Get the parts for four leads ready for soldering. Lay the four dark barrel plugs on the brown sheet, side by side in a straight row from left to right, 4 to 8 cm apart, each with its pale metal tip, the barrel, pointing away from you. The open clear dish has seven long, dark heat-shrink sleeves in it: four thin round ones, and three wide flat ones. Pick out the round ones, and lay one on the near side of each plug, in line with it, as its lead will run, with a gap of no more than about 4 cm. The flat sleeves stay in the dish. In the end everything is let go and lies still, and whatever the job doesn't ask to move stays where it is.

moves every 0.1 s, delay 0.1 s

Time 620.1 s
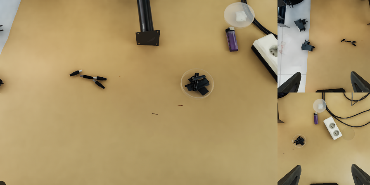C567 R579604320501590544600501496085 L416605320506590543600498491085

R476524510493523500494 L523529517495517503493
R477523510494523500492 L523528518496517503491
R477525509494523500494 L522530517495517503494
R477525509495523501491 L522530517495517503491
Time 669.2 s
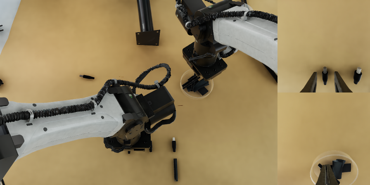C567 R539672337511599506553499415003 L491677289499600499600501499031

R490463489500486503498 L485464497500481500500
R484465477500484503498 L467467492499477501500
R487469479501487503498 L469477491499482502500
R483474471500486503498 L459484494498480504500
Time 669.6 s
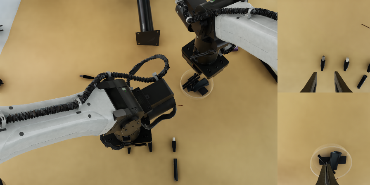C567 R537667335509600504561498421003 L490668289503600501599497513031

R482480466498485503498 L455488497497479504500
R487484471498488502498 L460491497497482504500
R483482470499487503498 L462486503498481503500
R481481469500486504498 L464485509499480502500
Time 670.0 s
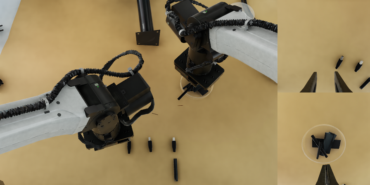C567 R532666326507600502570496429003 L480665289501600500596499529031

R478481464500484504498 L462484519499478502500
R475481462500483505498 L464481526500477501500
R482483473501488504498 L476484518500483501500
R483485473500488504498 L481485522500483501496
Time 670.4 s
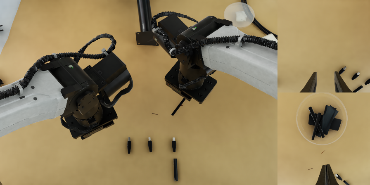C567 R526664316505600500580496439003 L470663296501600500588499548031

R482486471500487504498 L484484528500482500500
R478487464499484504498 L482486537500478500500
R475487461499483505498 L482492539498476501500
R475488462499483505498 L485498537497477503500
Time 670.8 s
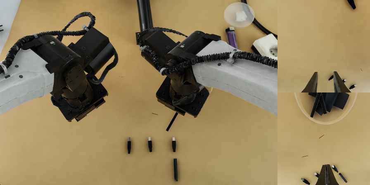C567 R520665306504600498587495450003 L466659307503600503578496563027

R476490462499483505498 L487500537496477503500
R475492463499483505498 L489500538497476502500
R475494464499483506498 L490500538497476502500
R474497466499484506498 L490501537497475502495
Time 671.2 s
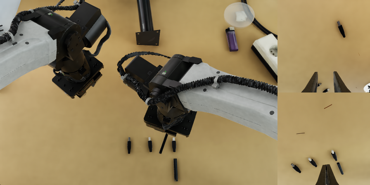C567 R514666294505600494594494466003 L464659321502600503562497578027

R474500468499484507498 L490502535496476502495
R479497479500489507498 L491502522496481502500
R481502483500490506498 L489504516496483502500
R482505486500490506498 L489505513496484502500
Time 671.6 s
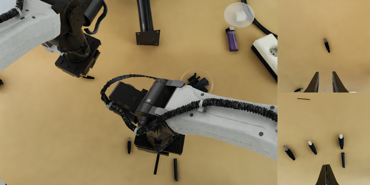C567 R509668284504600492598494480003 L462661333502600503546496589023

R482508485500490505498 L489506515496484502500
R485508487500491504498 L490506513496486502500
R488507493499492504498 L491508504496487502500
R491506497499493504498 L493509498496489502500
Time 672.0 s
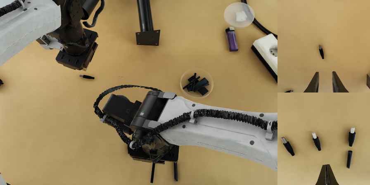C567 R506671279503600491599496487003 L461663339502600503535497594023

R492506499500493504498 L494510495496489502500
R493506499500493504498 L493513495496490502500
R493505499500493504498 L493515495496490502500
R493505499500493504498 L493517495496490502500
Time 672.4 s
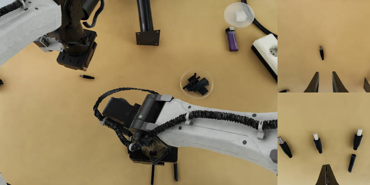C567 R505673279503599490600496492003 L460664338501600502528498596023

R493505499499493503498 L494517497497490502500
R494503499500494503498 L495514498498492502500
R493500500500496503498 L495511499498494502500
R493498500500497504498 L495509499498495502500
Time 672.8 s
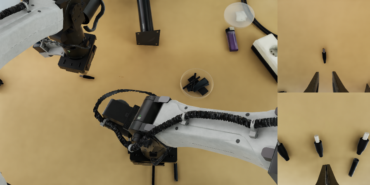C567 R505675279504599489600496496003 L460666338501600500523500597023

R493497500500498503498 L495508499498496501500
R494497500501498503498 L495508498498496501500
R494497500501498503498 L495508498498496501500
R494497500501498503498 L495507498498497502500
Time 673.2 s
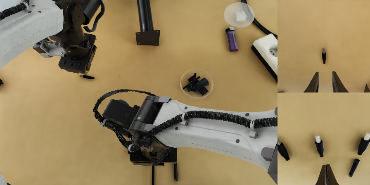C567 R505675278503599489600497497003 L460667338501600500522500598023

R495497500501498503498 L497504499
R496497500 L498501500
R497497500
R499497500
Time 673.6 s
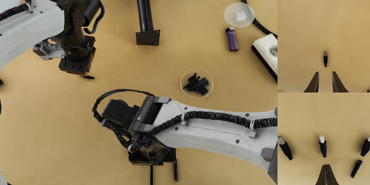C567 R504675279502599489600498499003 L459668337500600499519501598023

R499497500
R500497500
R500497500
R500497500
R500498500
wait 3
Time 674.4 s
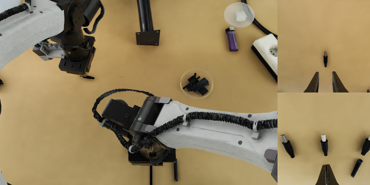C567 R504675279501599490600499499003 L459668337500600499519501598023

hold
R500503499499497498498 L498505500
R500507499498494497498 L498510501
R500507499498494497498 L498516501
R500507500498496497498 L499521500
R500507500498498497498 L500523501
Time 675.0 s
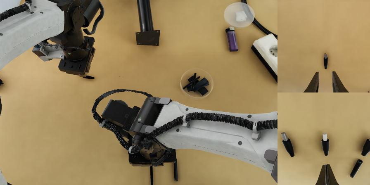C567 R504675278501599490600500503003 L458670337499600498519502598023

R500507500498499497498 L501522502
R500507500498499496514 L502519504
R500507500498499496512 L501516504
R500505500499500497522 L501512504
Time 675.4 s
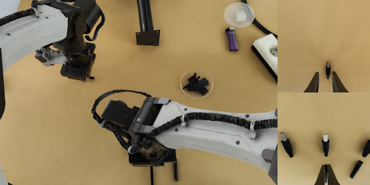C567 R504676278502599489600499504009 L458676336499600497519503598023

R501501500499500498514 L501508503
R501499500500500499508 L501506502
R502499500 L501505502
R503500499 L501505501
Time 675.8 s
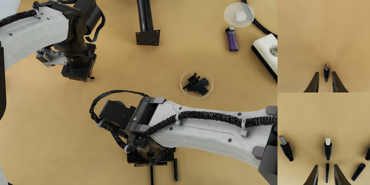C567 R503677278503599489600498505027 L458677337499600498519502598023

R503500499 L500504501
R499492501501500501500 L500503501
R495484503502500504500
R496473506505506504500
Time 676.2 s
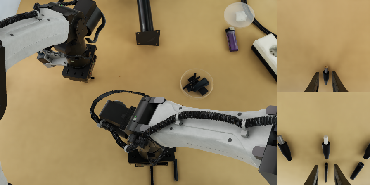C567 R504676278504599488600497505027 L458678337499600499519502598023

R498464508507511504500
R504457515509517504500 L500500500500500500483
R510455523511520503500 L500500500500500500483
R517460532512522501500 L500500499500500500493
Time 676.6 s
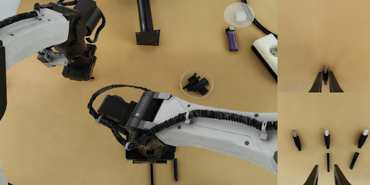C567 R503669279500600491600500498027 L458678337500600499519501598011

R523465538512523499500
R526471542512524498500
R526474543512523497500
R526477543512523497500 L501493501
